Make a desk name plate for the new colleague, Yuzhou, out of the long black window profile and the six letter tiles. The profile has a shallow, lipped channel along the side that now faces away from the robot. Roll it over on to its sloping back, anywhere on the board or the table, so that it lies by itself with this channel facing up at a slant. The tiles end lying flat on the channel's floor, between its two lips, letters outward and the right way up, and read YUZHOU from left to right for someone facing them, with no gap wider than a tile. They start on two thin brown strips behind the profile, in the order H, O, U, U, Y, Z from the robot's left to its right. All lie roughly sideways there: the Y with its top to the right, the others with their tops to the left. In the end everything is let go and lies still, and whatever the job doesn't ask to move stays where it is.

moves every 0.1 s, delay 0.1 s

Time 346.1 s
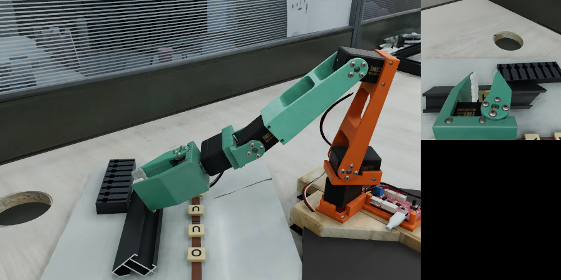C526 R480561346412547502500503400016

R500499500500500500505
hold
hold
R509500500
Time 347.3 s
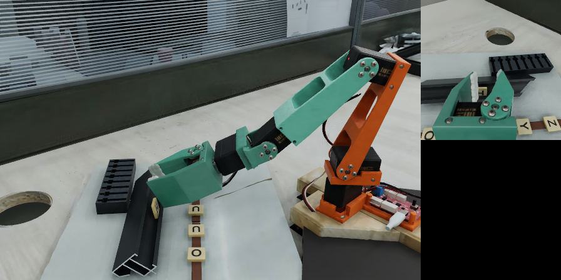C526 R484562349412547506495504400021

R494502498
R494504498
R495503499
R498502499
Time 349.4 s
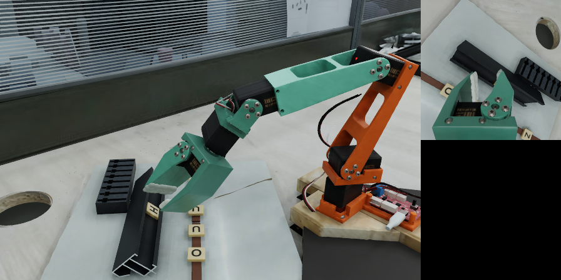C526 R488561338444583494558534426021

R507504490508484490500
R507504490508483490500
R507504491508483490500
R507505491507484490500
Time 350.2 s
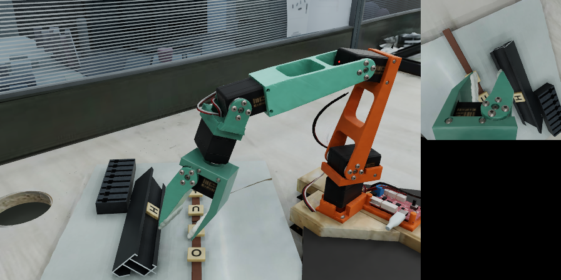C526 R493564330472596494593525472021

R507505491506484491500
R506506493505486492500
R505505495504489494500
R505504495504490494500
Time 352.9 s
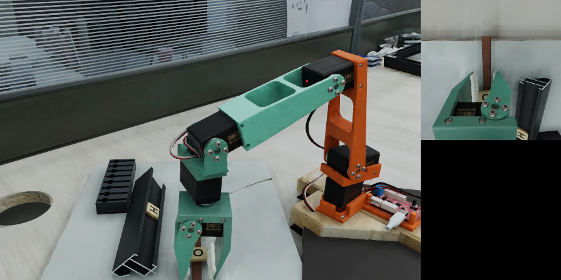C526 R496572325493600500600506505016

R501502501500501499493
hold
hold
hold
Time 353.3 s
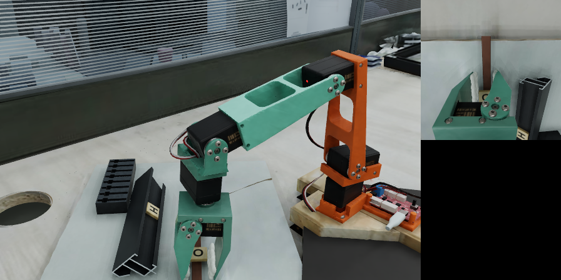C526 R496572325493600500600507504016

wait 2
R500492500497502506490
R498483500493504514490
R497482503492508516490
R494483505492511515490
R494487507492513513490
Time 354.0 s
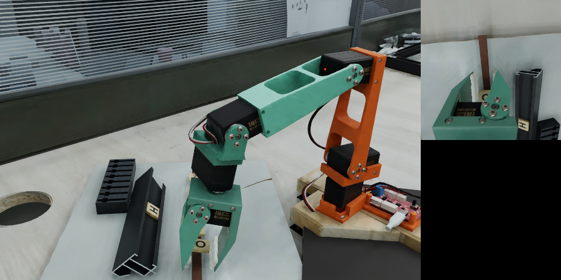C526 R496568326476597492597523491016

R494489509492515512490
R495491510492516511490
R494491510492516510490
R494492511493516510490
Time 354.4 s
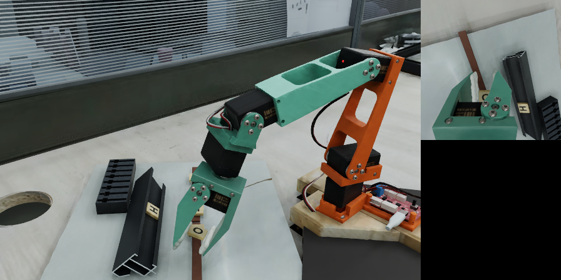C526 R494566330463593490590532469016

R494492511492516510490
R494492511492516510490
R494492511492516511490
R495493511492516510490
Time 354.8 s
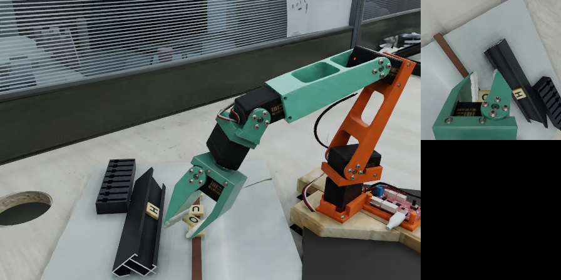C526 R492564334450586490576537446016

R494492511492516510490
R494492512492516510490
R494492512492515510490
R495493511492515511490
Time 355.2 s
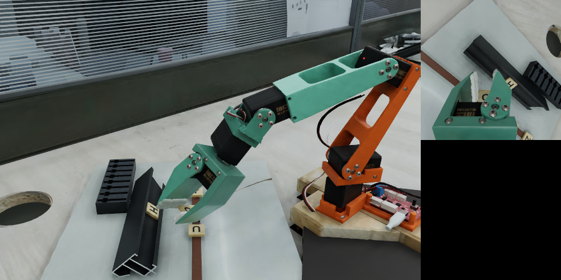C526 R490562338439579493557537427016

R495493512491515511490
R495493513492515511490
R494492512492515511490
R495494512491515510490
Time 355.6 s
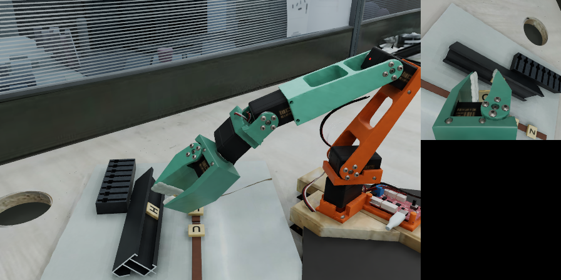C526 R488561343427568498532532411016

R495495513491515511490
R495495514491514511490
R494494513491514511490
R494495513491513511490
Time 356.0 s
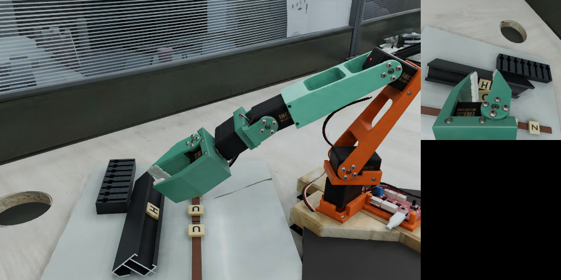C526 R486559347419558504511523403016

R494496513491513511490
R493499511493510509490
R493500508495507507490
R494500507496506506490
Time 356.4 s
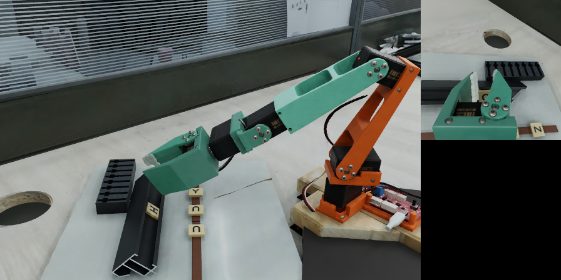C526 R483559351414550510496512401016

R494500505497504504490
R495501503499502502490
R495501503499502502490
R494501503499502502490
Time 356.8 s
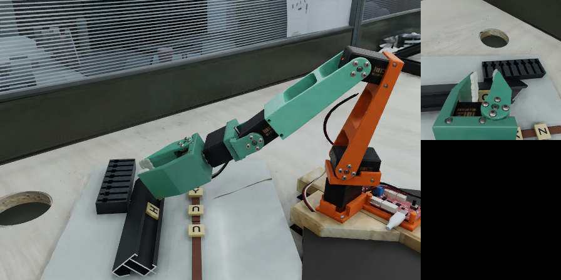C526 R481562352413549511492508401016

R496499502
R498497502
R499496502
R499496502
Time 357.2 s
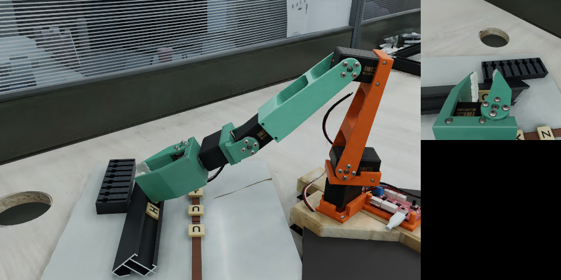C526 R481562352413549511492508401016

R499495502
R499495502
R499497502
R499498501
R499498500
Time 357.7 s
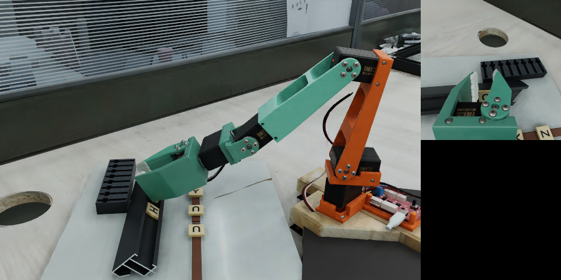C526 R481562352413549511492508401016

R499498500
hold
hold
R500499500500500501514
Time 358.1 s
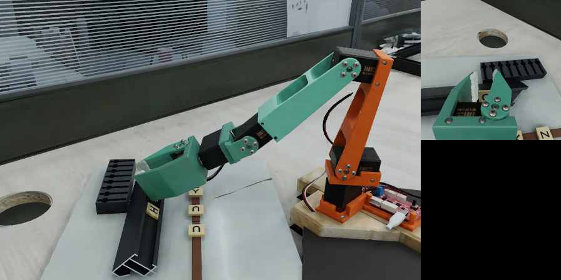C526 R480562352413548511492508401016

R501500500500500500505
hold
hold
R508500501500501499500
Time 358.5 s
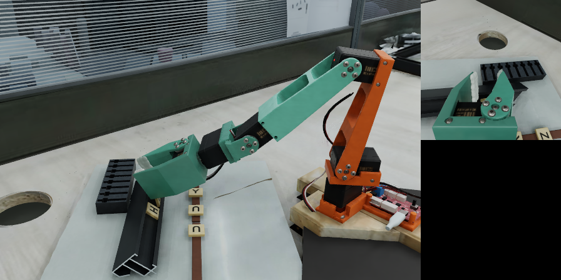C526 R481561352412547511491508401021

R515500501500502498500
R511500501
R506503505502502499500
R505506509503503500500
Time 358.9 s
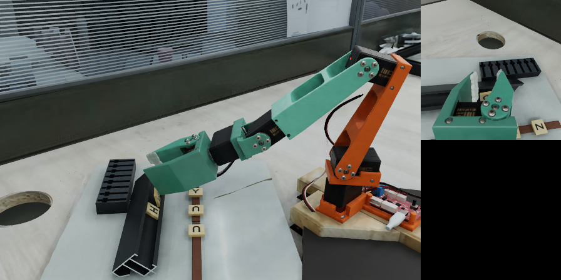C526 R484561353413547514489508401021

R504506507502503500500
R499505502501500499500
R495504499
R494503498501498499500
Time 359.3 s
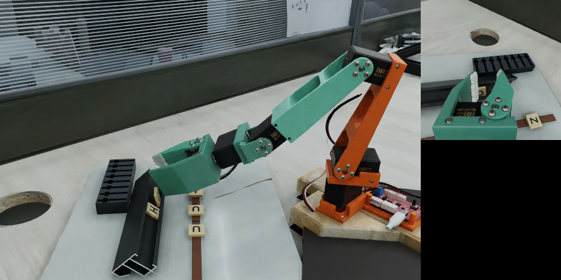C526 R484562355413546516486509401021

R494503498
R494504499
R495504499
R497502498
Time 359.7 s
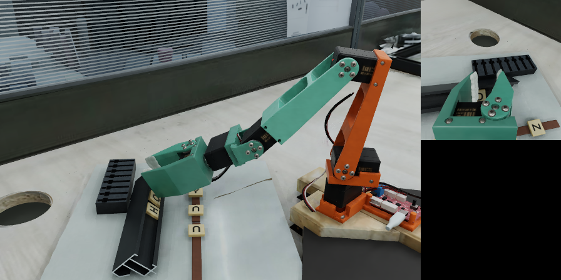C526 R482563356412545516486509401021

R499501498
R500502498
R500502498
R500502498
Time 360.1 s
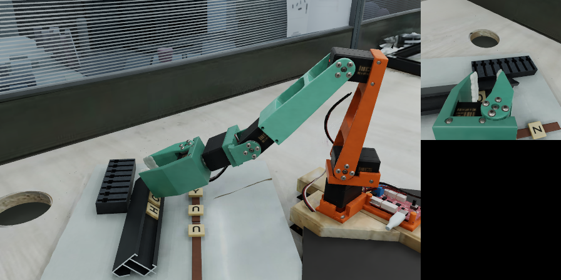C526 R481563356412545516486509401021

R500502498
hold
hold
hold
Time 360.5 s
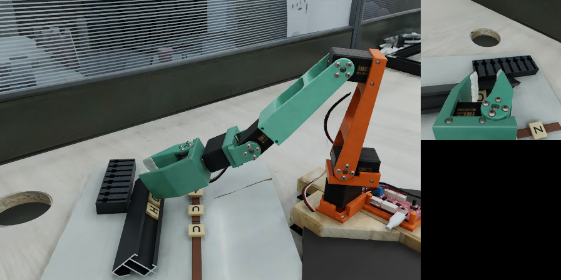C526 R481563355413546516487509401021

hold
R501490499503498494500
R502480498506495488500
R502481496508493490500
R504491494509490491500
R506498493509489489500
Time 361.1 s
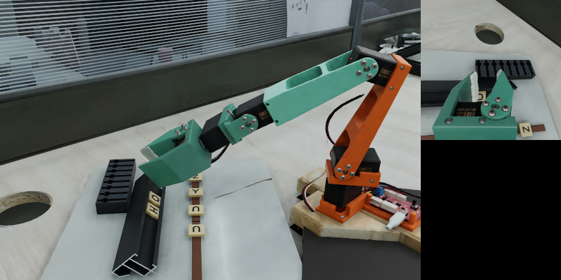C526 R483559353421559513500522402021

R505499493509489490500
R505500493509488490500
R505500493508488490500
R505501493508488490500
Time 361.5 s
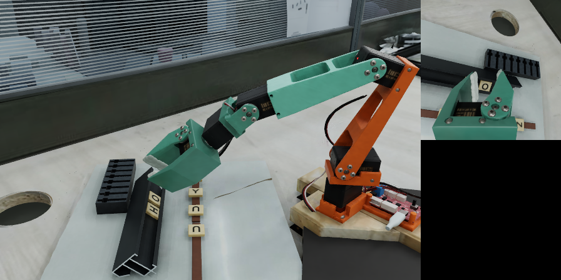C526 R485559350429570509522533408021

R506502493508488490500
R506503493507487490500
R505502493507487490500
R505502493507487490500
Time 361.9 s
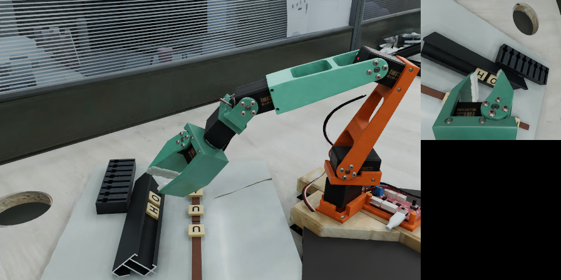C526 R487560347439579505544539419021

R506503493507486490500
R506503494507486490500
R506503494506486490500
R506503493506486490500
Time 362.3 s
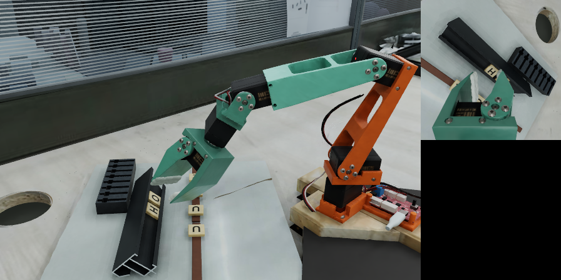C526 R489562345450587502565539435021

R506503493506485490500
R506503494506485491500
R506503493505485491500
R506503493505486490500
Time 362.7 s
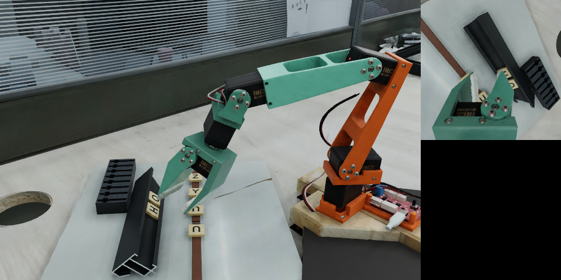C526 R492563342462592500583534456021

R506504494505485490500
R506504494505485491500
R506504494504485490500
R505504494504486491500
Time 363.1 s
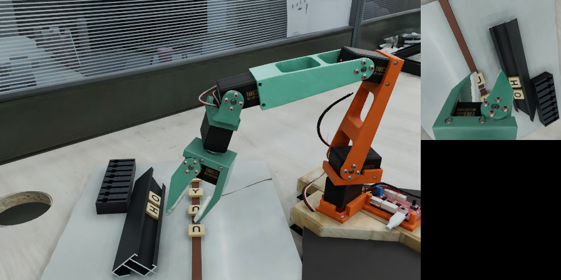C526 R494565338476597500595524481021

R505505495503487492500
R505504497502490494500
R504504497502491494500
R504504496502489493500
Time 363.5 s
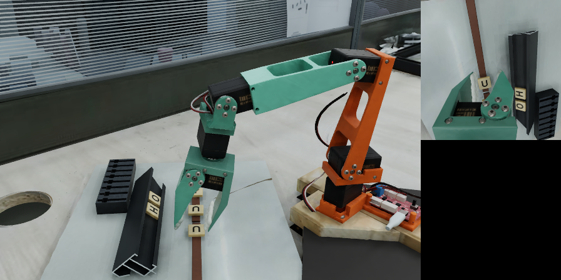C526 R495566337483599500598517496021

R504504496502490493500
R503502498501495496500
hold
hold
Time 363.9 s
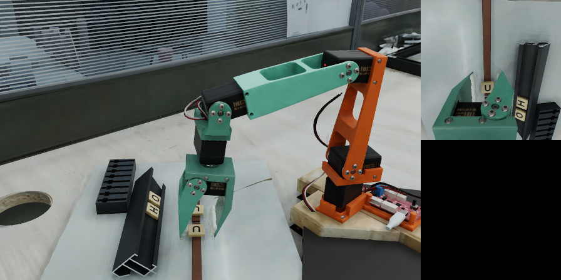C526 R496568336488599501599512505021

hold
R500504500500500498500
R499507499
R499508499500501498500
R498507500
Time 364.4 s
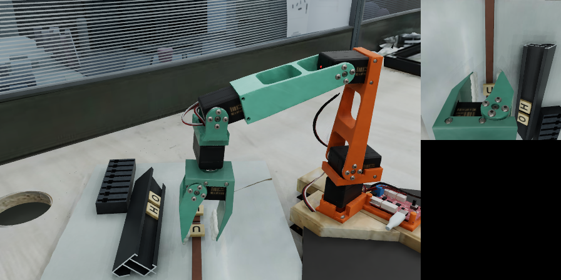C526 R497570336492600501600507505021

R499507500500501498500
R499507500500501498500
R499506500500500498500
R499503500500500499488
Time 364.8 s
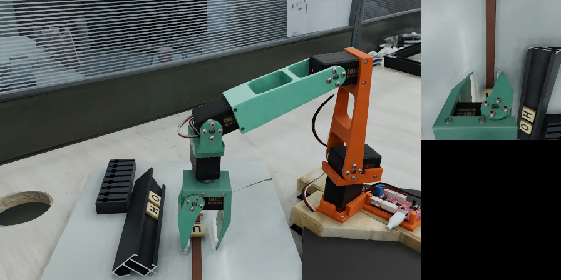C526 R496572336496600502600504505021

R499501500500501500488
R500501500500501500493
R500501500500501500494
R500501500500500500494
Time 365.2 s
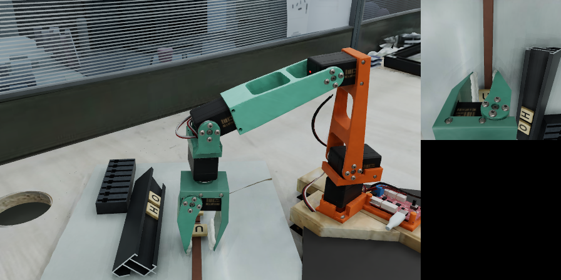C526 R496572336495600502600505505016

R500501500500500500494
hold
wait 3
R500492500498503507490
R499483500496505515490
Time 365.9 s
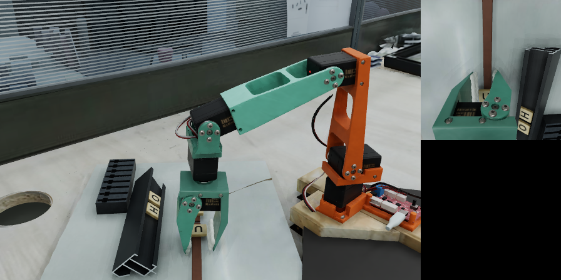C526 R496572336492600501600507504016

R497482502496509517504
R496485505495512515490
R496489508495515513494
R495491509495517512494
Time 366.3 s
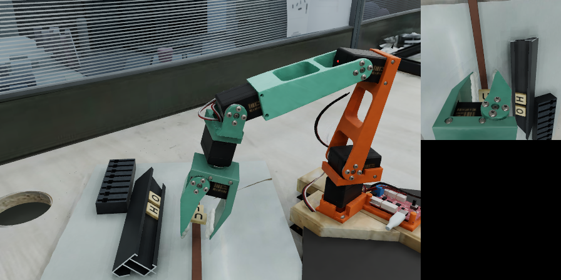C526 R495566336471596498595528488016

R496493509495517511494
R496494510494517510490
R496494510494517510490
R496494510494517510504
